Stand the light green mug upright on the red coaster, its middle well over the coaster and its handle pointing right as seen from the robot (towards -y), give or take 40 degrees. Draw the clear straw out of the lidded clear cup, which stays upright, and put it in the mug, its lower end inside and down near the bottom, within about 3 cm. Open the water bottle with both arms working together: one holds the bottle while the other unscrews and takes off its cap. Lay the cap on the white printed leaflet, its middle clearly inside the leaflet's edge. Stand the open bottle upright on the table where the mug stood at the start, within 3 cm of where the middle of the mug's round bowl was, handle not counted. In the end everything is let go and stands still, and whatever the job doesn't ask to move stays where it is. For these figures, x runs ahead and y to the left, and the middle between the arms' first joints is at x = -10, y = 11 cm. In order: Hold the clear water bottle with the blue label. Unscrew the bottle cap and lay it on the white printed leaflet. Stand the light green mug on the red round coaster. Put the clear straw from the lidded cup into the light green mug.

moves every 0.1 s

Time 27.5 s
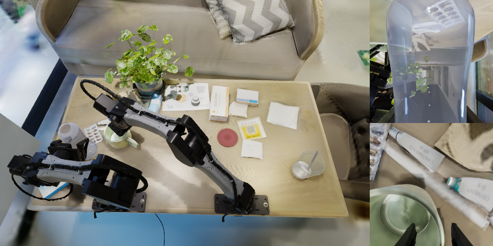C561 R434712363477593530564491576043 L403687338510547587401501511062

R501510504
R501509503499500500460
R501506503500501500460
R501502502500500500480
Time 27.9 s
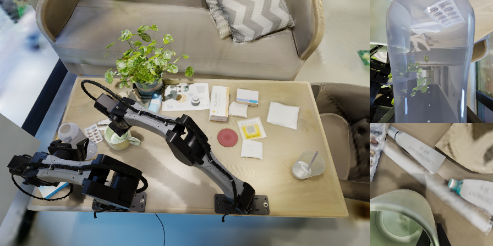C561 R433714364477593530564492576010 L403687338510547587401501511062

R503504500500501499491
R503504500500501499491
R503504500500501499491
R503504500
R503504500
R503504500
R503504500
R503504500
R503504500
R503504500
R503504500
R499490502501498501491
R494476503502495503491
R508470505503492504491
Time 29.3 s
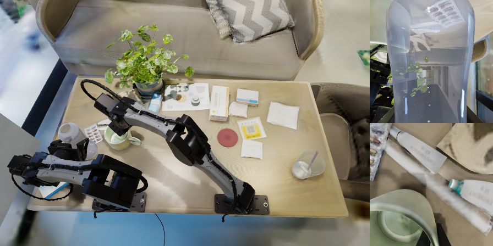C561 R433713364476593529562492578010 L403687338510547587401501511062

R521465507503490505491
R550464507503490504491
R573461507503490502491
R582460506503489503491
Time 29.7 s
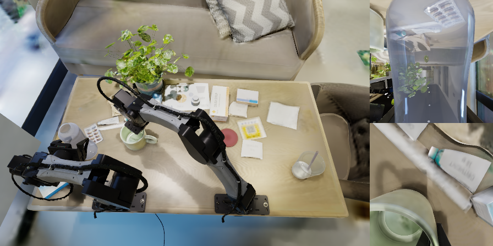C561 R453713364480595524556492582010 L403687338510547587401501511062

R579458507504489506491
R572459505505488509491 L507503509501506502490
R568462502505486510491 L514505518501512504490
R568467500505486510491 L523508524501518503490
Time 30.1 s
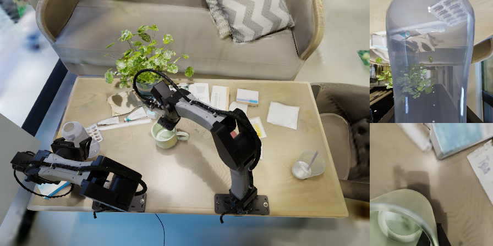C561 R484709364480596521552492585010 L406688340517547587402500519062

R569471499504485509491 L527508526501519503490
R569475499504485508491 L527510525501520502490
R569477498504484508491 L528511524501520501490
R570480497504485507491 L527512523500521501490
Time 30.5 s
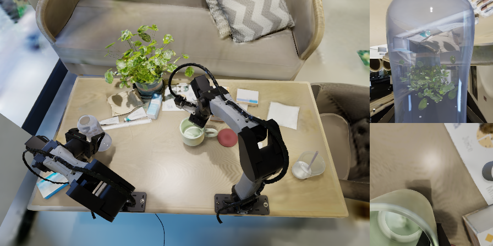C561 R512706366476595521547493588010 L417691348537547580409499542062

R571483495503485507491 L527512522500521501490
R568486498504487506491 L526512520501522502490
R565488501505489505491 L524510519502522503490
R551492503506491505491 L516510521504520504490
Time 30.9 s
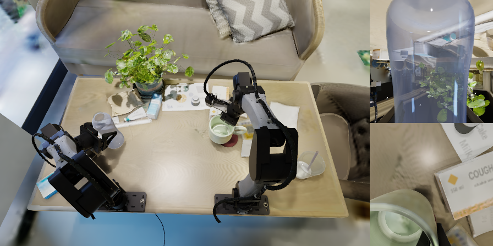C561 R540706368475594522545491589010 L427697353556548568421504562062

R538497504506493504491 L510509524505518505490
R516503502504493505491 L504511518505512504490
R499508500503493505491 L502512511504507503490
R490511497502494506491 L501511504503504501490
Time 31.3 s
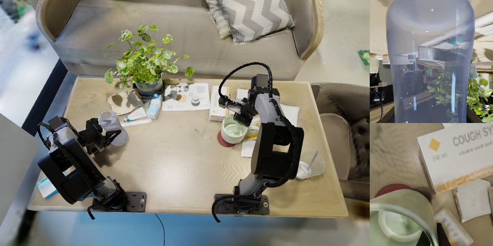C561 R550709369475594524542488590010 L429701357562548562429501570062

R489511495501496506491 L503512500501503500490
R489510494500498506491 L504510499
R489509493499498506491 L504505500
R490506493499499505491 L503503501
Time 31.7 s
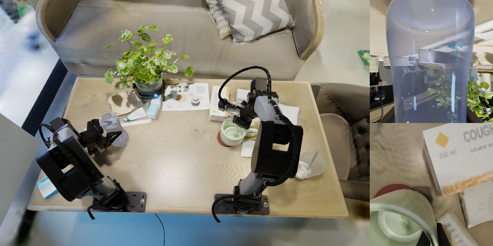C561 R550712368474594523541489590010 L429703357563548561430501571062

R490506493499498505491 L503503500
R489505493499498505491 L503503500
R489505493499498505491 L503503500
R489505493499498505491 L503502500
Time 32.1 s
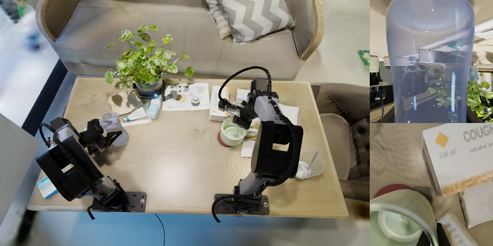C561 R550712368474594523541489590010 L429703357563547561430500571062

R489505493499498505491 L502502499
R489505493499498505491 L501502499
R489505493499498505491 L501502499
R489505493499498505491 L500502499
